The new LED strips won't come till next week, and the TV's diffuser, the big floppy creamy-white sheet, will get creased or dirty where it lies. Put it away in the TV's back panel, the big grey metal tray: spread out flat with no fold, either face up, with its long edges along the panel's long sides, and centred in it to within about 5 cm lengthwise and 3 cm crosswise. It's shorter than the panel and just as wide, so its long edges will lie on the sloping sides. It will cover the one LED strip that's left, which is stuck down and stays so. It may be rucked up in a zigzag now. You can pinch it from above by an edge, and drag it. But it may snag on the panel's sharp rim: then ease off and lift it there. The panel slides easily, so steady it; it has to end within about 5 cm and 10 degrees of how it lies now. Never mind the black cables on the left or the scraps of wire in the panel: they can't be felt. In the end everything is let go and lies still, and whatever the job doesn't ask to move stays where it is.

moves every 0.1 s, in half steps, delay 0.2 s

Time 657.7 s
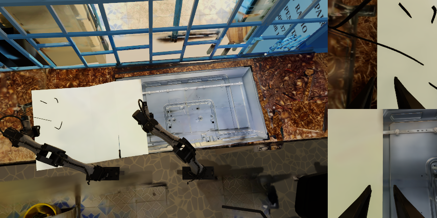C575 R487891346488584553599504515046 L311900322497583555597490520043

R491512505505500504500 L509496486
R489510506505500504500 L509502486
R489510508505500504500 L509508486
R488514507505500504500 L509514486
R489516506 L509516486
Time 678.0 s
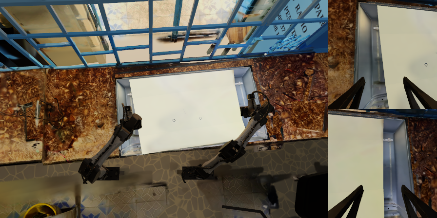C575 R651867356500583556599490514079 L470867333505584554599487511080

R498496501 L497498504
hold
hold
hold
hold
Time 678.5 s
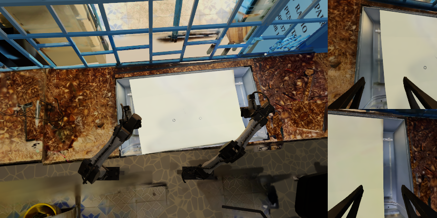C575 R651866356500583556599490514079 L469866333503583556598487514080

hold
hold
hold
hold
hold
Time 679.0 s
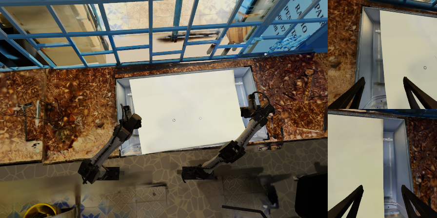C575 R651866356500583556599490514079 L469866333503583556598487514080

hold
hold
hold
hold
hold
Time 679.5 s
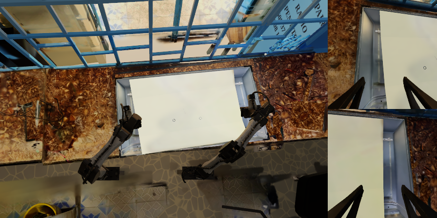C575 R651866356500583556599490514079 L469866333503583556598487514080

done
